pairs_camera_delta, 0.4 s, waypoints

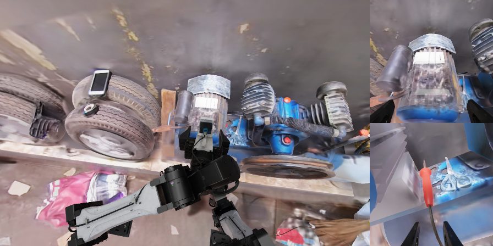R 158 147 734, 22 -76 61, 93 36 11, 32. L 64 28 535, 16 -68 72, 99 12 -10, 95. Camera 1580, -7 -38 -92

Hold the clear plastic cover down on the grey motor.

R: position x=-2 y=-1 z=+8 rotation rx=-4.0 ry=-0.2 rz=-4.5 grip=-1 | L: position x=+2 y=-16 z=+7 rotation rx=-0.1 ry=-0.1 rz=+0.1
